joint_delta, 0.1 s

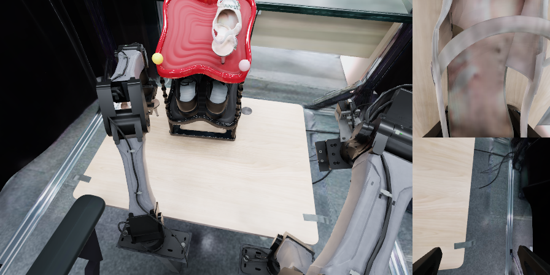R joints -25 58 72 -68 0 -35, 227 -278 251, 52 -22 -83, 9 -95 31, 92. L joints 20 130 122 -73 3 -79, 452 332 92, 13 0 -99, 98 14 13, 60. Camera -121 0 700, 60 11 -79, 18 -98 0

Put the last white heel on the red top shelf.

R500500500500500500501 L500489497503492501460
